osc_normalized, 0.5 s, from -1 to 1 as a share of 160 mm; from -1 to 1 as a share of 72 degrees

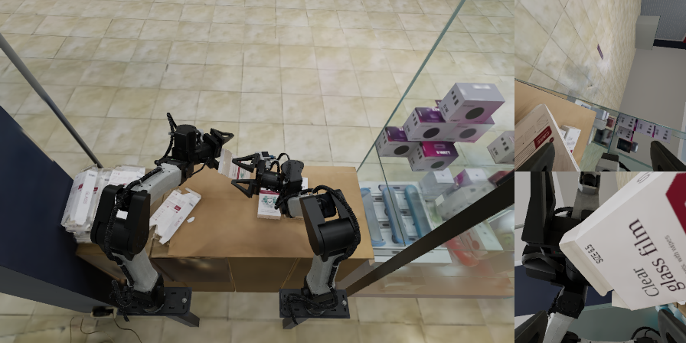R 350 8 188, 23 97 2, -19 6 -98, 93. L 467 42 172, 62 -68 -40, 32 -24 92, 79. Camera -129 -47 943, 54 -1 -84, 1 -100 2

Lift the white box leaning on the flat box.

[-0.001, 0.000, -0.002, 0.000, 0.000, 0.000, -1.00, 0.001, 0.000, 0.000, 0.000, -0.001, -0.003, -0.68]
